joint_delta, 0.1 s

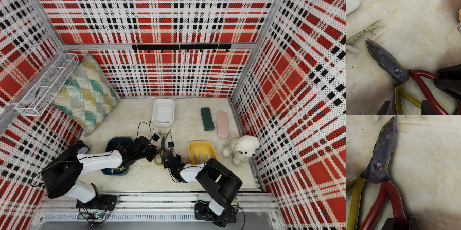R joints 52 97 33 17 22 29, 276 -50 14, 67 27 -69, 28 -96 -10, 13. L joints -44 90 40 6 1 -4, 288 26 66, 51 -51 -70, -66 -75 7, 28. Camera -72 -103 892, 61 5 -79, 8 -100 0

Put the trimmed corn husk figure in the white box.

R500500500500500500487 L642608673307759879499
